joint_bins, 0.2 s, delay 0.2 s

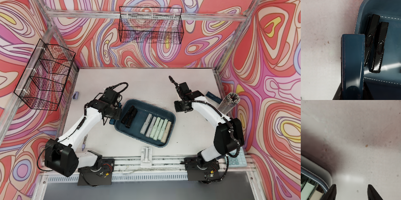R joints 22 89 67 -51 6 11, 316 -198 109, 30 0 -96, 16 -99 4, 41. L joints -24 74 60 -55 -3 -8, 262 199 138, 33 -10 -94, -26 -97 1, 25. Camera -156 26 980, 52 -3 -85, -2 -100 3

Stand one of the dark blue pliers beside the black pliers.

114 129 127 128 123 109 122 118 135 128 134 125 122 23
